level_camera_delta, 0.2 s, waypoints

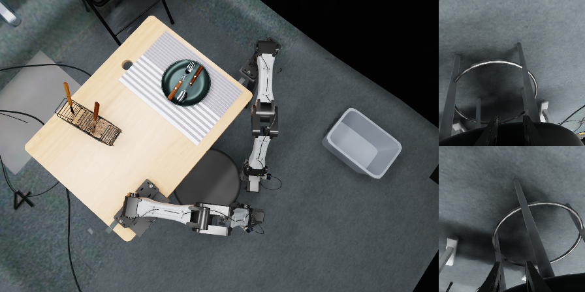R 131 1331 71, -14 99 1, -24 -2 -97, 29. L 54 1315 -130, -20 98 -6, -71 -19 -68, 28. Camera 1712, 0 99 15, 100 0 0

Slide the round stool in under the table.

R457484505492499502499 L464495527510500500501
